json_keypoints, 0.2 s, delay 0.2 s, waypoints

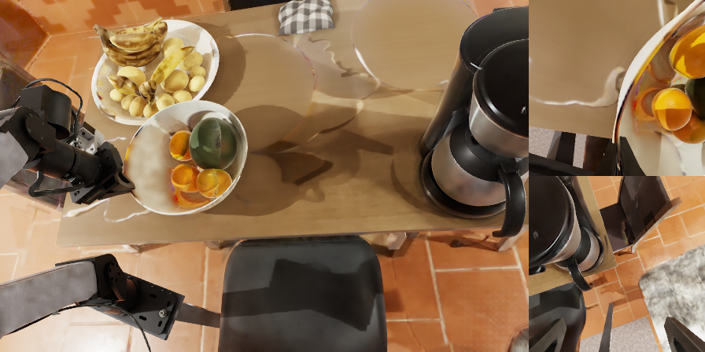R 282 -354 324, 49 0 -87, 2 -100 1, 92. L 186 362 97, 18 -18 -97, 72 -65 25, 4. Camera 45 -75 689, 35 29 -89, 33 -93 -17
{"right": {"points": [223.0, -353.9, 428.8, 281.0, -297.7, 323.9, 282.9, -409.7, 324.7]}, "left": {"points": [164.5, 383.6, 213.1, 194.7, 354.2, 100.1, 177.6, 369.8, 94.0]}}

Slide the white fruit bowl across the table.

{"right": {"points": [223.0, -353.9, 428.9, 281.0, -297.7, 324.0, 283.0, -409.6, 324.8]}, "left": {"points": [154.7, 393.0, 212.3, 180.8, 368.2, 97.3, 164.9, 382.7, 92.7]}}
